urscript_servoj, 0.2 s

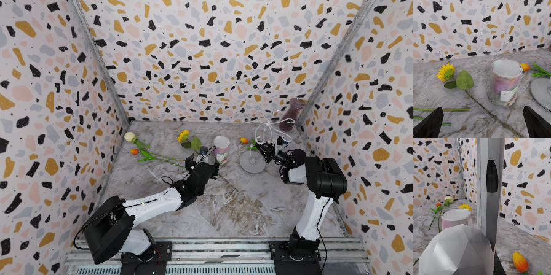R joints -5 118 45 83 -60 10, 440 -204 168, 58 81 8, 81 -59 0, 17. L joints -50 80 42 17 -38 -13, 337 73 198, 95 -16 -27, -16 -99 0, 97. Camera -124 88 885, 65 -3 -76, -1 -100 3
servoj([-0.0798, 2.0535, 0.7800, 1.4526, -1.0385, 0.1713]) # right
rq_move(210) # right
servoj([-0.8797, 1.3926, 0.7359, 0.2929, -0.6708, -0.2208]) # left
rq_move(4) # left

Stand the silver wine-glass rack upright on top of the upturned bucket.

rq_move(224) # right
rq_move(0) # left
